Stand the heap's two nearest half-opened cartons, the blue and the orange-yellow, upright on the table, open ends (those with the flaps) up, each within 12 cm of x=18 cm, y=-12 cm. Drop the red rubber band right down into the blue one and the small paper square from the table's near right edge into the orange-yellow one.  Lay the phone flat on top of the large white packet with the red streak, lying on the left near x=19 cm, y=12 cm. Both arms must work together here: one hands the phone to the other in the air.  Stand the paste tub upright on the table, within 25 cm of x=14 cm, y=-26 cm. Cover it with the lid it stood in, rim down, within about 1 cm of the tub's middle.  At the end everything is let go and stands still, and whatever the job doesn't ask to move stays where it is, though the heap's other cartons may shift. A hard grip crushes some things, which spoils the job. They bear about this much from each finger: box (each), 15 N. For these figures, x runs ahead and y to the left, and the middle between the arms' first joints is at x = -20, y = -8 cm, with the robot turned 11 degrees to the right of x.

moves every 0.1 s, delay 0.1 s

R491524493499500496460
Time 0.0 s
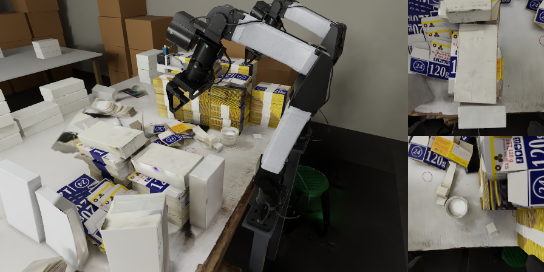C531 R549574534463590523550499586095 L482574413462589524550498587095

R483547487498500492460
R476565481497500488460
R473565485499503489474
R470562490500505491483
R469564491501506491500
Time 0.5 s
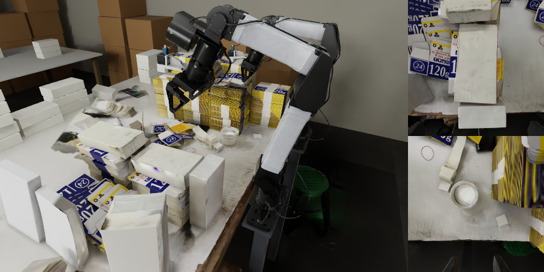C531 R542599525478597514545497589030 L482574413462589524550498587095

R468565490501505491500
R468566489501505491500
R468566488500505491500
R469567488500505491500
R474563490501504493500
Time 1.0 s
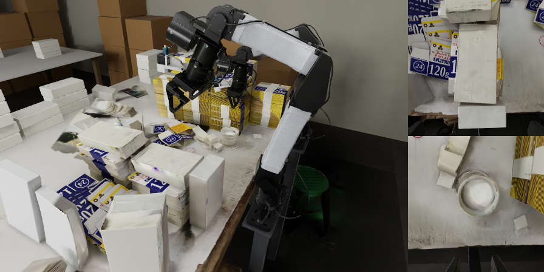C531 R531628518496599510545493589030 L482574413462589524550498587095

R480559493501504495500
R488553498502503498500
R492549501503503500500
R495533502503502501500
R495517502503501501500
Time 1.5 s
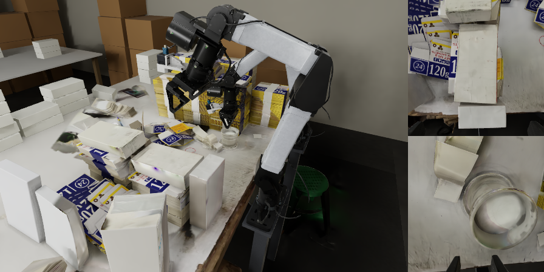C531 R528650515503600509547491588030 L482574413462589524550498587095

R494504503503501502500
R498501502
hold
R503501500
R503501500
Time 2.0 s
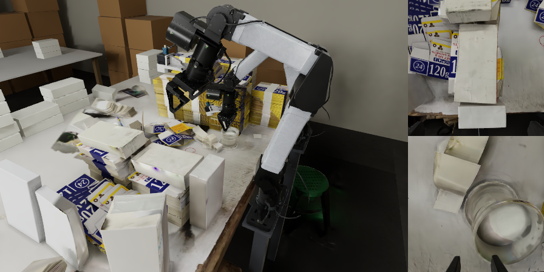C531 R525651516499599511548490587030 L482574413462589524550498587095

R504502500
R503502500
R503502499
R502501499
R502501499
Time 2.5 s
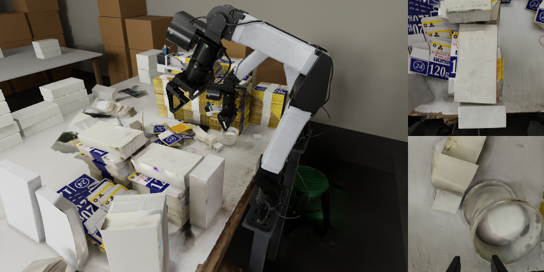C531 R526651516500599512548489587030 L482574413462589524550498587095

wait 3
R501511499
R501521497
R501525498
R496521501
R491514504500500504500
R489512505501500504500
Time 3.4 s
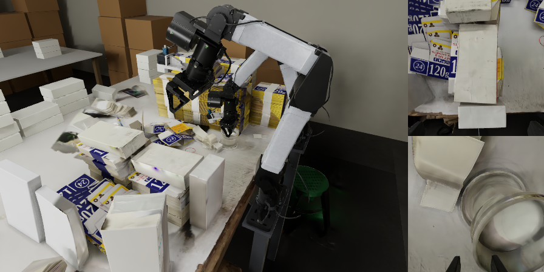C531 R528659514505599511547488587030 L482574413462589524550498587095

R492508504500500504500
R494505503
R495501503
R494499503
R495499503
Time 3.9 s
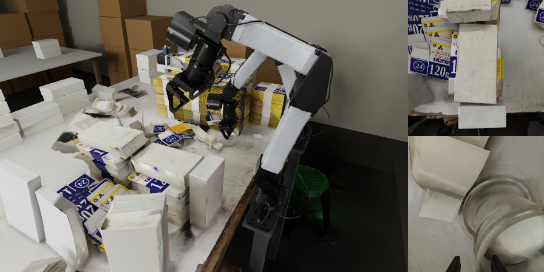C531 R527661515503599511547488587030 L482574413462589524550499587095

R496499502
R496499502
R497499501
R498499501
hold
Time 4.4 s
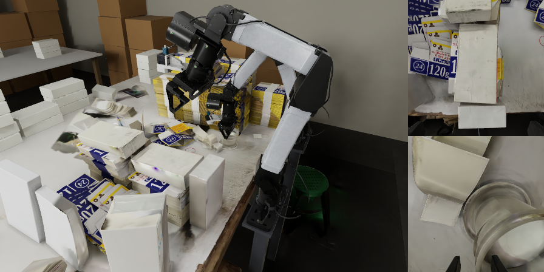C531 R527661515502599512548489587030 L482574413462589524550499587095

hold
hold
hold
R499499500500500500494
R499499500501500500494
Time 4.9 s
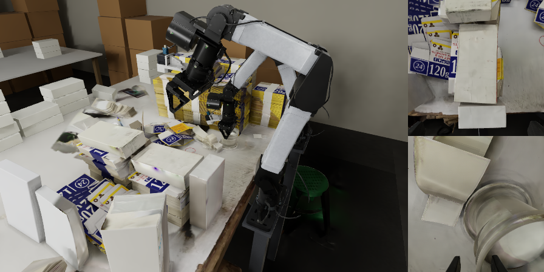C531 R527661515501599511547490587027 L482574413462589524550499587095

R499499500501500500488
R500499500501500500488
R500499500501500500489
R500499500501500500491
R500499500500501500493
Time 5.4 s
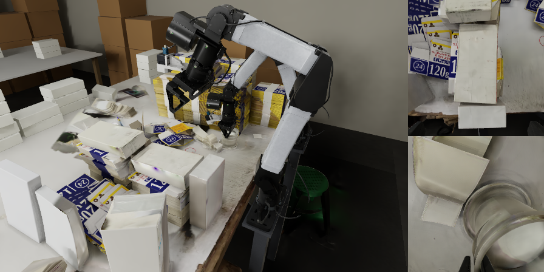C531 R527661516502599512547489587007 L482574413462589524550499587095

R499499500500501500495
hold
hold
hold
R498493501500500501504
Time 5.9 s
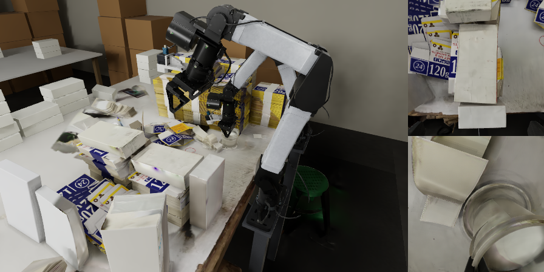C531 R527661515502599512548489587004 L482574413462589524550499587095

R498487501
R500478500
R502470499
R508457497
R513448496
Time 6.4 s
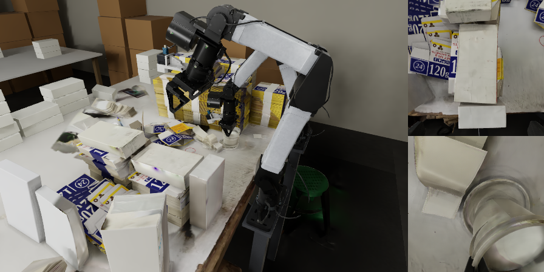C531 R528657515502599510548490587004 L482574413462589524550499587095

R518456477501495501500
R522469459501491500500
R523488440500486498500
R525501433500484496500
R522505434501485497500
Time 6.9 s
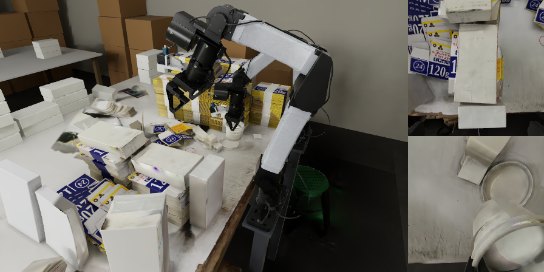C531 R533646498498599511534491594004 L482574413462589524550499587095

R517504436501486499500
R514511442501488501500
R511518448501490502500
R507527469501495502500
R503533487
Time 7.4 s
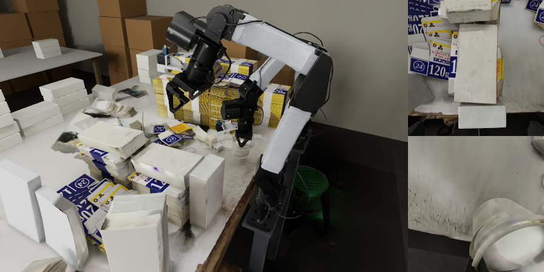C531 R539652472498599510513490599004 L482574413462589524550499587095

R500529500
R498522503501502502500
R496514503501501503500
R496512503501501503500
R499509504
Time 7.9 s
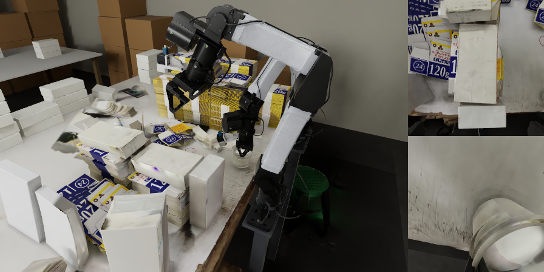C531 R539660471497600509514491599004 L482574413462589524550499587095

R502507505
R503504505
R503503505
R504503505
R504503505
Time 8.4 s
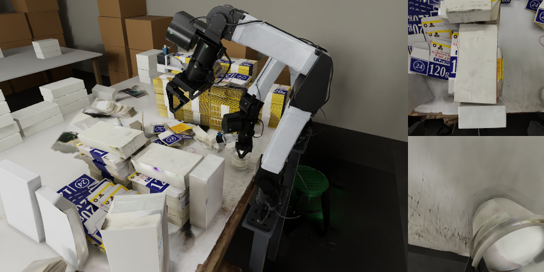C531 R538661471496599509515492599004 L482574413462589524550499587095

R504502505
R502502505
R501501504
R500500503
hold
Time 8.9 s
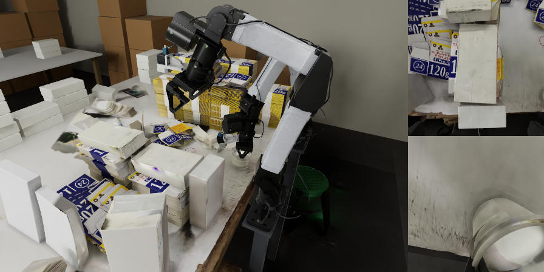C531 R539662472496599510515490598004 L482574413462589524550499587095

hold
hold
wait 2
R501500500500500499518
R500500500500500499518
R500500499500500499513
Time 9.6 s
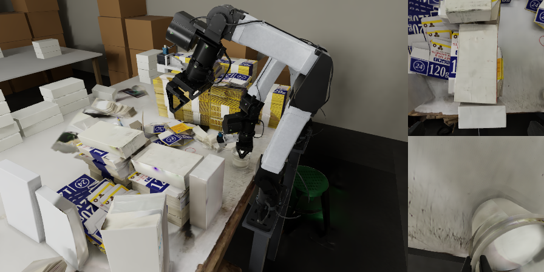C531 R539662473496599512515489598020 L482574413462589524550499587095

hold
R500500498
R499500497
R499485496
R500470494
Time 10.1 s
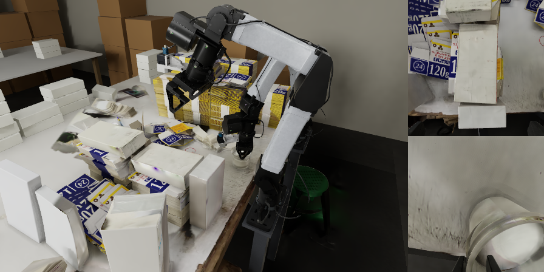C531 R540661473498599513515488598021 L482574413462589524550499587095

R496467513497497505500
R492468533496494510500
R491481554495491513500
R491494563495487514500
R487500561495483516500
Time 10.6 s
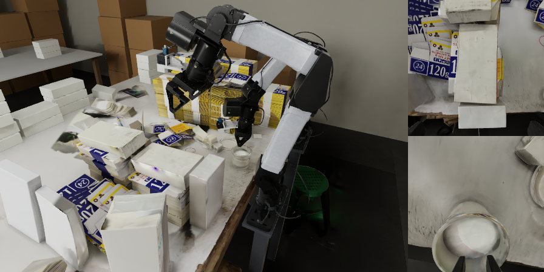C531 R538652489489599510518492598021 L482574413462589524550499587095

R478499558494480520500
R473504550495479522500
R472509543496478522500
R477524522497480517500
R482534505498484512500
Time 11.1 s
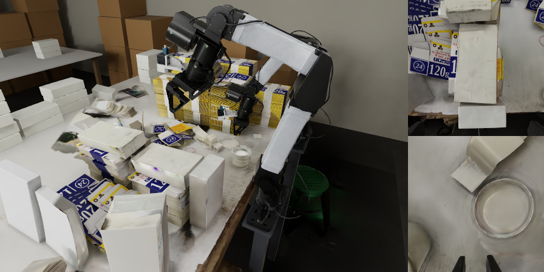C531 R535657514473596503508500600021 L482574413462589524550499587095

R484524494499487510500
R484508494500491510500
R483496497501494510500
R486494496500496509500
R491496495499496506500
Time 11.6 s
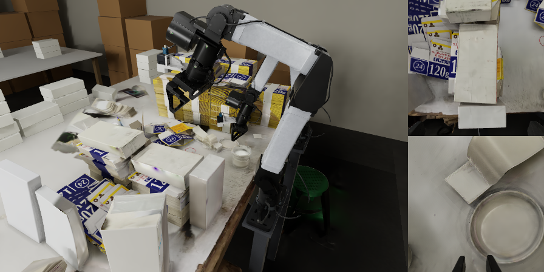C531 R533664514469595500501500600021 L482574413462589524550499587095

R493497494499496505500
R495497494499497504500
R497498496499498503500
R498497498
R498497500
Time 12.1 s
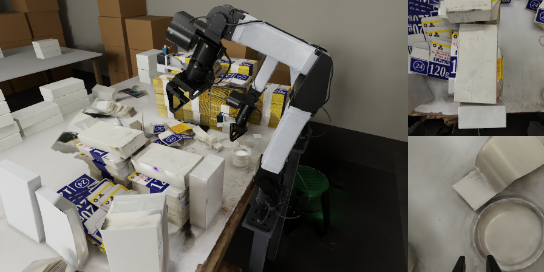C531 R532664512466594498497501600021 L482574413462589524550499587095

R498497501
hold
hold
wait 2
R500516500
R499533499
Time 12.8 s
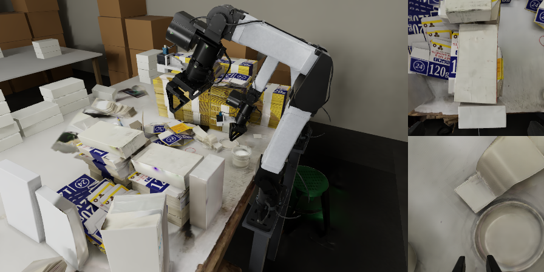C531 R531663513464593498497501600021 L482574413462589524550499587095

R500539499
R501537498
R496522501
R493515503501501503500
R496513502
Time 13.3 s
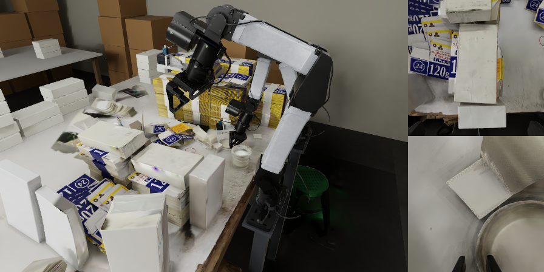C531 R531675512465594498497501600021 L482574413462589524550499587095

R499514500
R501512499
R502510499
R503508499
R504508498
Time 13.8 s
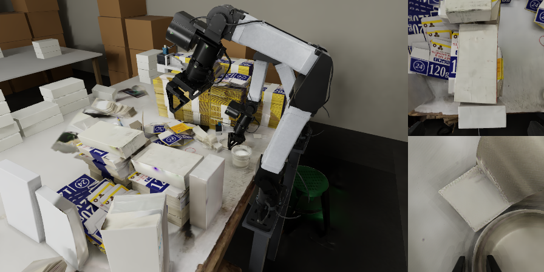C531 R530676513463593499497500600021 L482574413462589524550499587095

R505508498
R505508498499501497500
R505507498
R503504499
R502503499
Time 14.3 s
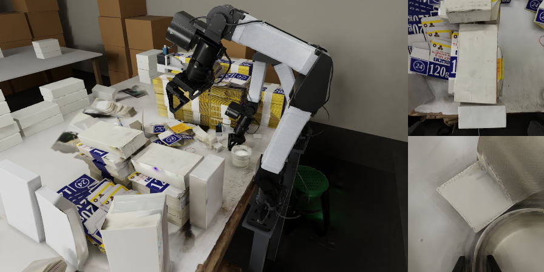C531 R530678512464593498497501600021 L482574413462589524550499587095

R502502499
R503502499
R503502499
R503502499
R503502499
R503502499
R503502499
R503502499
R503502499
R503502499500500499495
R503502499500500499495
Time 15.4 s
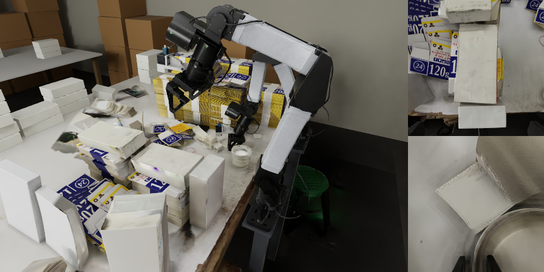C531 R530678513464593499498500600020 L482574413462589524550499587095

R503502499500500499492
R503502498499499498492
R504502497499499498493
R504502497499499498495
R503502498499499499495
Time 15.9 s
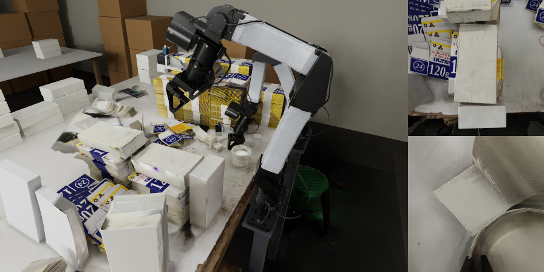C531 R530678513463593500497499600008 L482574413462589524550499587095

R503502499499500499495
R504502500
R505502500
R505502500
R504502500
R504502500500500498506
R504501500
R503501500
R503501500
R503501500
R503501500
R503501500
R503501500
R503501500
R503501500
R503501499
R503501499
R503501499
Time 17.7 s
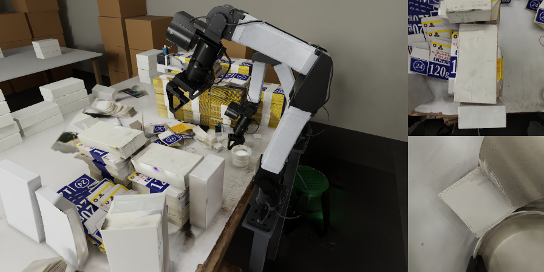C531 R530678512463593499497500600002 L482574413462589524550499587095

R504491500
R504481500
R509459496 L494504519510502505500
R510438494 L488508538521505510500
R501420494499502506500 L485510553530507514500
R495416492497503507500 L482502564536510518500
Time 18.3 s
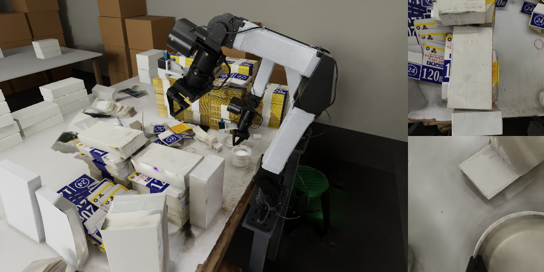C531 R536664510468595497497502600002 L482580419461585534552490585095

R480424482485509506500 L483492568539512519500
R463429474474513507500 L486487569541514519500
R451429467466517508500 L494483567541517518500
R449426463462519508500 L501481565541520518500
R453423459459519505500 L511478561540523517500
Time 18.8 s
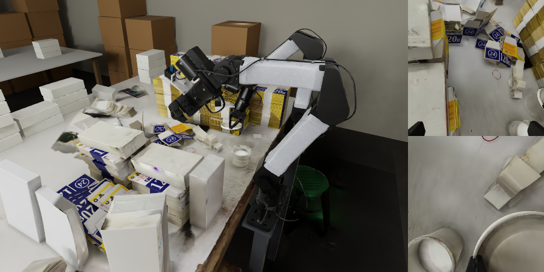C531 R526639503464591479513527595002 L481588441459558570566465567095

R457420457457518503500 L518475558539525517500
R462414456457517500500 L528473552537528517500
R467410455456516498500 L535472547536530517500
R474406455456514496500 L543475540533532517500
R480404455456513494500 L549479534531534516500
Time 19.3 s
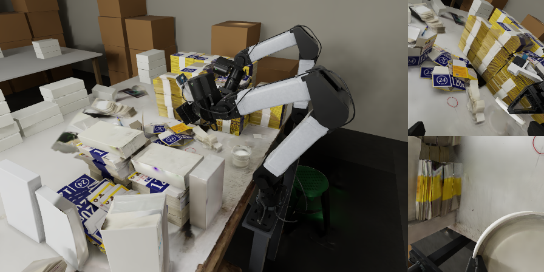C531 R512613490460575447536566566002 L491592459481522596584453527095

R487402455456510491500 L557480526528535517500
R491399456456509490500 L562481520527536518500
R496424467468505494500 L547478510521527516500
R499450478479502499500 L530476503516517514500
R500470488489500502500 L516475497511508512500
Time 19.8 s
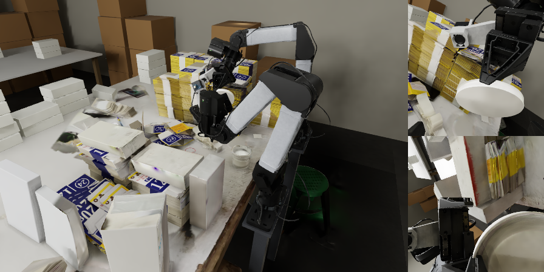C531 R509588479462553425555579528002 L508592468516497599590459485095

R497476493494499506500 L510483497507504508500
R495477495497499509500 L506491498504502504500
R493476496498499511500 L504494498503502503500
R493477497500499512500 L503496498502501502500
R494481498501499511500
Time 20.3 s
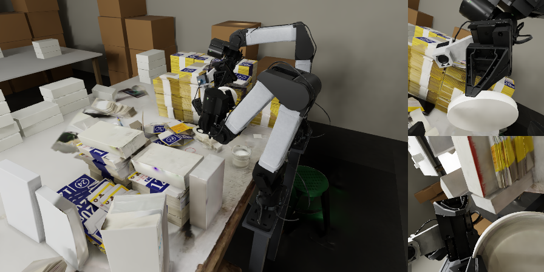C531 R509586478462549422557579522002 L510587467519492598592467479095

R497486498501499508500
R499491499501499505500
R500496500
hold
R501502501
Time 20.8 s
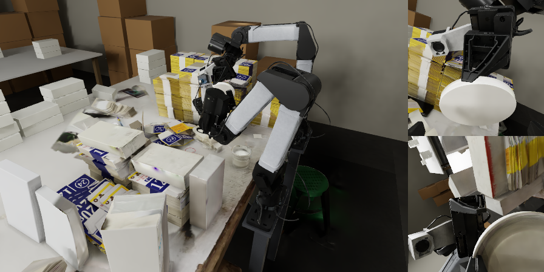C531 R508581477459547422551583523002 L511587467520492598592467478095

R501502500
R501502500
R501502501
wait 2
R501502500
hold
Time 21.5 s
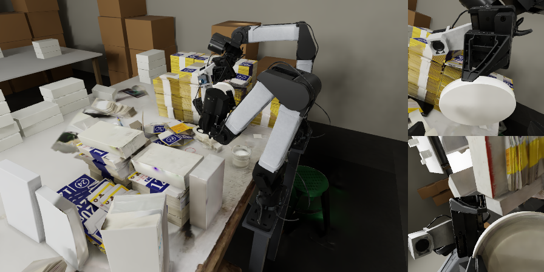C531 R508581477459547422550583524002 L511587467520492598592467478095

hold
L500493509
L502486517500499501500
L501483522
L498481522501498503500
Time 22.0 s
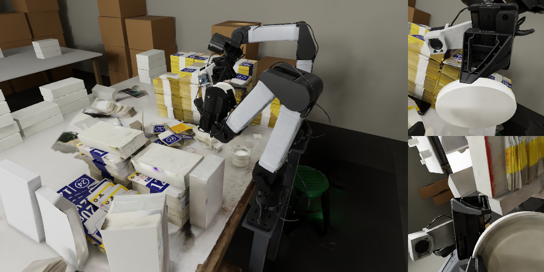C531 R508582477460547421550583524002 L513586471521493597591465478095

L495487520500497503500
L496491519500497502500
L497497515501498502500
L497501511501498503500
L497505509501498503500
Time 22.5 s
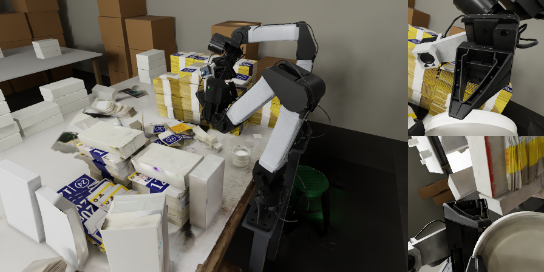C531 R508582477460547421550583524002 L513584476520494598591464479095

L499505507502499504500
L500502506502499504500
L499501504502499504500
L499499502502499503500
L499499502502499503500
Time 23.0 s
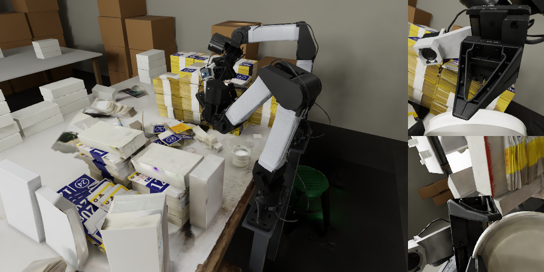C531 R508582477460547422551583524002 L513585477519494598591465480095

L499500502502500503500
L500500502502500503500
hold
hold
hold
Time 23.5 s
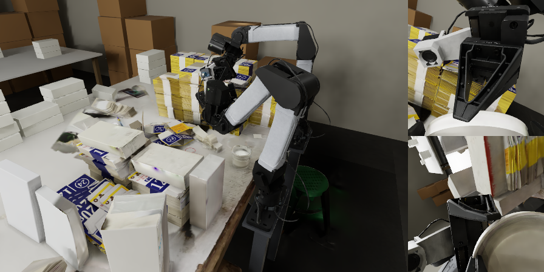C531 R508582477460547422551583524002 L513585478519493598592467479095

hold
hold
hold
L500501500499500499495
L500501500499500499495
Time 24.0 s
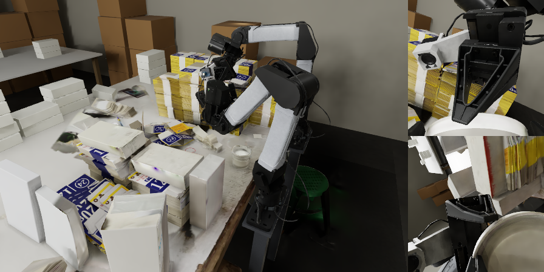C531 R508582477460547422551583524002 L513585478519493598592468479093

L500501500499500499495
L500501500499500499495
L499501500499500499495
L499501500499500499495
L499500500499500500495
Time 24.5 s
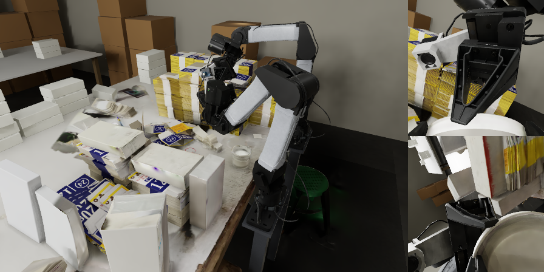C531 R508582477460548422551583524002 L513585478520493598592468479087

L499500500499500500495
L499500500500500500508
hold
hold
hold
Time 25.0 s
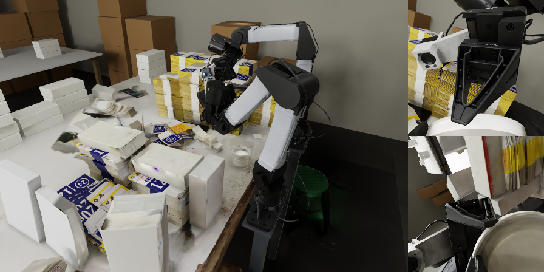C531 R508582477460548422551582524002 L513585478520493598592468479087

R499498500
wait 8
R499498500500500501520
R500498500500500501520
R500499500500500501513
L501497499
L501497499
L501497499
R504495510 L501497499
R509489518 L500497499
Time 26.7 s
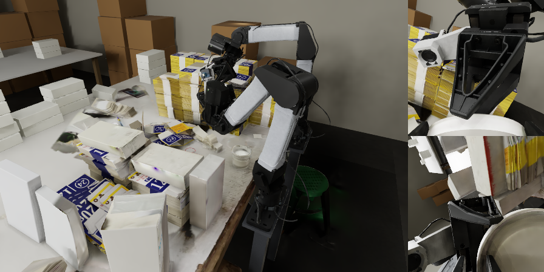C531 R509582477460547421551583524021 L513586478520494598592467479086

R513488531505500501500 L500502493498499498500
R515493541510499500500 L500508486496499496500
R513506549520498498500 L502519493487498487500
R512520553529497496500 L504532502479497478500
R512528558535496496500 L506542513471496472500
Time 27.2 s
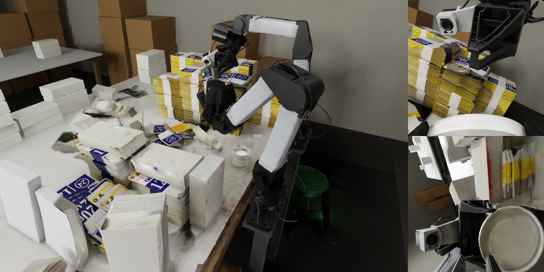C531 R510574492454555430544582536021 L513587476518498598590461483086

R512531562539496496500 L506545518466494470500
R511531566541496496500 L506546518463492472500
R510530568542497496500 L507548515460491474500
R509529570542497497500 L509552511458492477500
R507528573543497498500 L510556508455492479500
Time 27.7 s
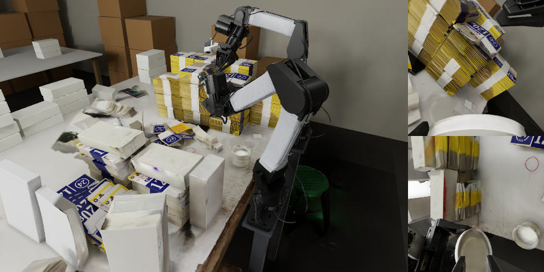C531 R513579513453580461541558570021 L517597485518529594574433507086

R505525575544497499500 L512561504453493481500
R505522575545498500500 L515561499451494483500
R506517576545498501500 L517558495451495487500
R505512577546498503500 L519554491450496490500
R502507560535499502500 L520551486450497493500
